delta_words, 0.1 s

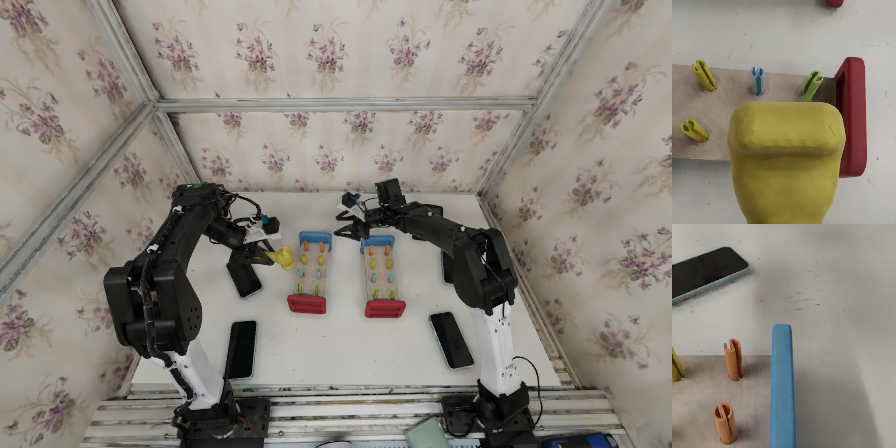R 14 652 527, -90 43 9, 9 -3 100, 55. L -163 600 380, 67 74 -4, 0 -6 -100, 28. Camera 793, 1 77 63, 100 -1 0

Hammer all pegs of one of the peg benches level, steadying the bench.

R down 8 near 1 tipnear 2 ccw 1 tipright 1 open 1 L left 4 up 3 near 3 tipleft 1 close 28
